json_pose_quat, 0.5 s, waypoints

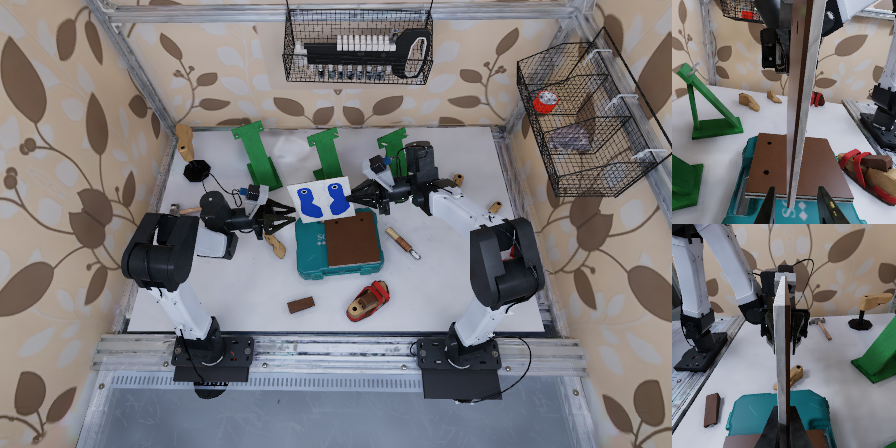R 329 -39 231, -10 98 -14, 99 8 -8, 6. L 310 112 175, 9 -100 0, -99 -9 13, 27. Camera -122 -27 947, 47 3 -88, 1 -100 -2
{"right": {"position": [0.329, -0.039, 0.231], "rotation": [0.503, -0.532, -0.538, -0.418], "gripper": 0.006}, "left": {"position": [0.310, 0.112, 0.175], "rotation": [0.510, 0.552, -0.441, 0.490], "gripper": 0.027}}

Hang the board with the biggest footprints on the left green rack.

{"right": {"position": [0.329, -0.039, 0.230], "rotation": [0.504, -0.533, -0.536, -0.417], "gripper": 0.000}, "left": {"position": [0.310, 0.111, 0.171], "rotation": [0.506, 0.543, -0.451, 0.496], "gripper": 0.026}}
